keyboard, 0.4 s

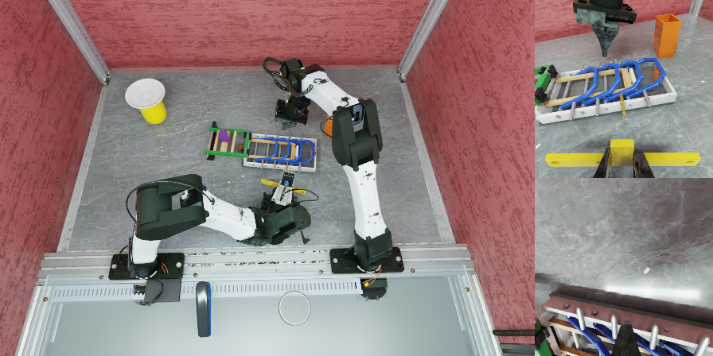R 59 863 635, -26 97 3, 96 26 -10, 0. L 52 841 405, 18 35 92, 97 9 -23, 17. Camera 917, 0 89 46, 100 0 0

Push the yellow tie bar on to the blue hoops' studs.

R> a1 r1 w1 L> a4 f15 w12 i4 q3 l3 x17
